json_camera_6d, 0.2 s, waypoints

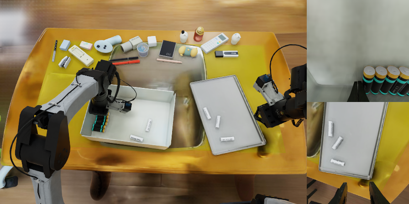R 351 41 706, -12 17 98, 92 -34 18, 36. L -206 29 873, -15 39 91, -11 91 -41, 3. Camera 818, 0 -44 -90
{"right": {"position": [0.351, 0.041, 0.706], "rotation": [-0.367, -0.922, 0.120, 0.922, -0.345, 0.175], "gripper": 0.036}, "left": {"position": [-0.206, 0.029, 0.873], "rotation": [0.982, 0.160, 0.098, -0.107, 0.907, -0.408], "gripper": 0.003}}

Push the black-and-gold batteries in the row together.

{"right": {"position": [0.351, 0.041, 0.706], "rotation": [-0.367, -0.923, 0.120, 0.923, -0.344, 0.174], "gripper": 0.036}, "left": {"position": [-0.204, 0.032, 0.870], "rotation": [0.981, 0.170, 0.095, -0.115, 0.900, -0.421], "gripper": 0.002}}
